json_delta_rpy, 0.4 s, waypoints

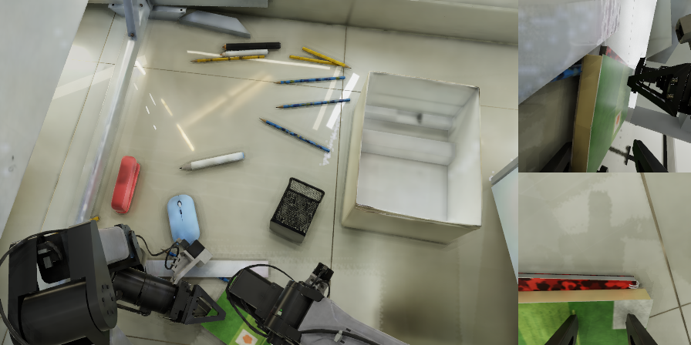R 124 10 36, -3 -4 -100, -52 -85 5, 45. L 139 151 34, -22 -89 -41, -5 -41 91, 56. Camera 105 64 845, 37 2 -93, 6 -100 0

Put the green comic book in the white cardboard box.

{"right": {"position": {"x": 4.8, "y": 3.1, "z": -4.2}, "rotation": {"roll": 0.9, "pitch": -1.0, "yaw": -0.1}}, "left": {"position": {"x": 5.7, "y": -16.0, "z": 10.4}, "rotation": {"roll": -1.0, "pitch": -2.3, "yaw": 1.0}}}
